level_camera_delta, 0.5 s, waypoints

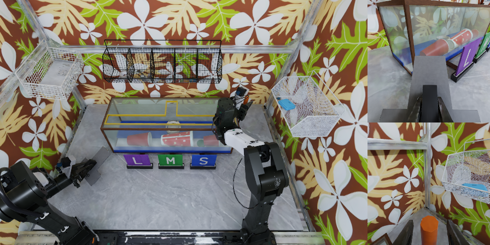R 279 613 630, 74 0 68, 68 0 -74, 43. L -423 794 407, 67 15 73, 73 -1 -68, 16. Camera 895, 0 77 63, 100 0 0

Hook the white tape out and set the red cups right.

R500497500500500499457 L501501499498500500484
